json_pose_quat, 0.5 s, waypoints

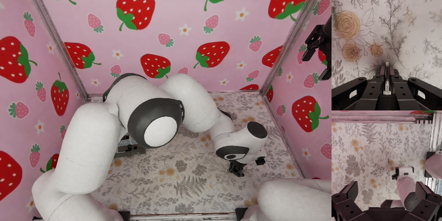R 321 -385 519, 0 0 -100, -100 -1 0, 85. L 225 -245 20, 0 0 -100, -100 -7 0, 5. Camera -114 53 866, 64 0 -77, -2 -100 -2
{"right": {"position": [0.321, -0.385, 0.519], "rotation": [0.002, 0.711, -0.703, 0.000], "gripper": 0.085}, "left": {"position": [0.225, -0.245, 0.020], "rotation": [0.001, -0.731, 0.682, 0.002], "gripper": 0.005}}

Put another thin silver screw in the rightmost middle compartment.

{"left": {"position": [0.231, -0.234, 0.067], "rotation": [0.000, -0.720, 0.694, 0.000], "gripper": 0.000}}
